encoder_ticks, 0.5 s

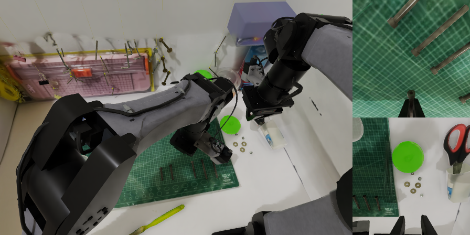R joints -12 93 78 -74 1 -12, 281 -286 130, 0 0 -100, 1 -100 0, 21. L joints -53 128 103 -64 0 78, 260 -112 30, 0 1 -100, -75 67 0, 5. Camera 50 -14 558, 50 -14 -85, -16 -98 6
1914,3105,2931,1202,2055,1907,21,1445,3504,3218,1315,2052,2939,5

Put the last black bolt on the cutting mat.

1914,3105,2931,1202,2055,1907,22,1445,3494,3240,1281,2052,2940,0
